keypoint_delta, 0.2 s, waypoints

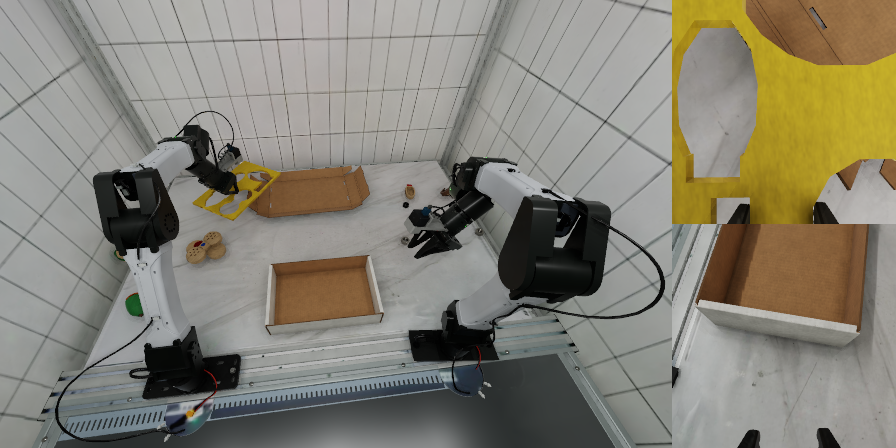R 199 525 377, -64 74 -20, -28 1 96, 29. L -346 570 654, 19 89 42, 90 2 -44, 30. Camera 675, 0 75 66, 100 0 0

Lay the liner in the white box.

R498499500504502496502502505 L534468480490496515509495506
